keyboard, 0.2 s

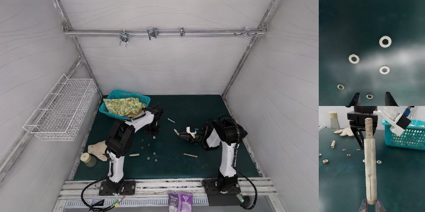R 151 824 433, -99 10 14, 14 -7 99, 10. L -49 829 440, -5 100 1, 97 5 -22, 29. Camera 882, 0 76 65, 100 -1 0

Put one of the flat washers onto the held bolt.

R> x10 L> a1 f2 w1 x1
